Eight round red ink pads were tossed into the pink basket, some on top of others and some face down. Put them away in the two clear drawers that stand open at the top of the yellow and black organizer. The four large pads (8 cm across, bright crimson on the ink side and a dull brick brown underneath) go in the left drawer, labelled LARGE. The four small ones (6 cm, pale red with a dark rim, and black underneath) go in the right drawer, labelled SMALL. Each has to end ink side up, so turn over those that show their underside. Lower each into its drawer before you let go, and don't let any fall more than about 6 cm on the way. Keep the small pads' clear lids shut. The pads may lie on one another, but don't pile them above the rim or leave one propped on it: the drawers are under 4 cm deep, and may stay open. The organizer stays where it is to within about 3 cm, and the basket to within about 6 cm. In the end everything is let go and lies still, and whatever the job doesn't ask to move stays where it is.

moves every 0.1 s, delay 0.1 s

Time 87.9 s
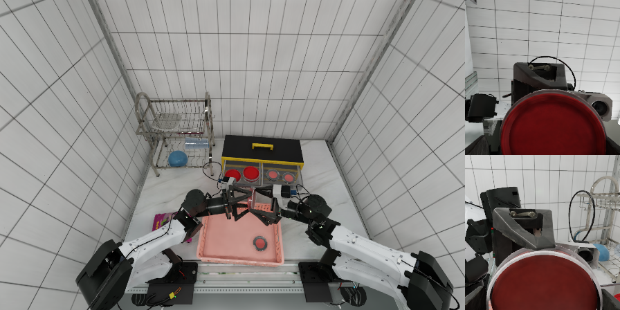C549 R518646325404490524524503597081 L520649325599490512489401509091

L504492503503498499500
R500498500501500501504 L502492504503499499482
L502493503503499500482
R500497499501500501490 L502495502502500500490
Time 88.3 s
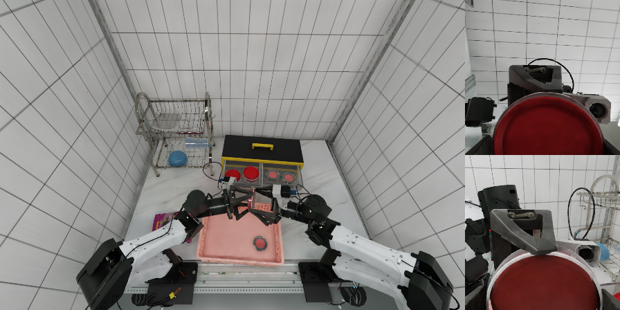C549 R518647325404490524524503597081 L520648325598489514487401507082

R500497500 L502496501502500501492
R500498500 L502496502502500501492
R501498500501500501504 L502497502502500500492
L501498501
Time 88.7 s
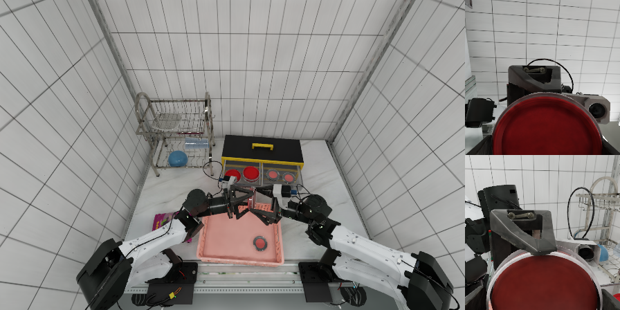C549 R518646325404489525525502597081 L521647325598489514488401507082

R500500499500500500490
hold
hold
R499500499500500500504
